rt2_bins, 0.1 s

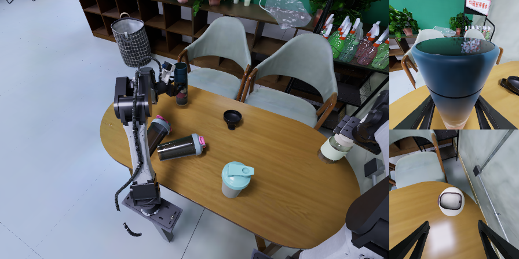R 473 -307 200, 58 -17 -80, -29 -96 -1, 87. L 529 418 142, 92 -35 -18, -35 -93 3, 65. Camera -119 3 714, 56 28 -78, 46 -89 0

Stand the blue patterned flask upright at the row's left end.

0 128 128 128 128 128 128 16 128 128 125 128 128 128 148
